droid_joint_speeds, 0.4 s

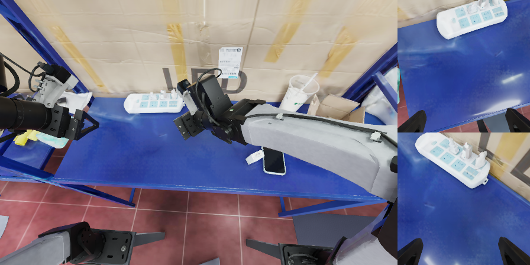R joints 45 111 81 -14 3 2, 374 64 131, 53 48 -70, 67 -75 0, 92. L joints 15 69 69 -61 16 26, 286 345 223, 51 -14 -85, -25 -97 0, 91. Camera 59 3 564, 51 6 -86, 6 -100 -3

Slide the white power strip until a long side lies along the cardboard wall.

done
